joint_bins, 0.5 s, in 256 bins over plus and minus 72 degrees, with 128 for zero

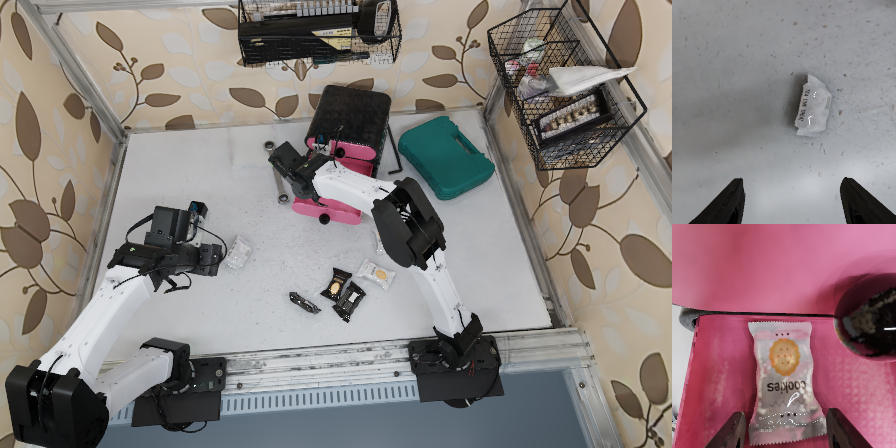R joints 42 127 103 -43 38 50, 446 -45 104, 63 -25 -73, -30 -95 7, 50. L joints -15 57 41 -46 0 0, 237 241 128, 46 -13 -88, -27 -96 0, 63. Camera -193 -37 969, 50 -3 -87, -8 -100 -1

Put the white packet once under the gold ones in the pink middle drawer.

136 83 90 125 126 124 139 128 128 128 128 128 128 181
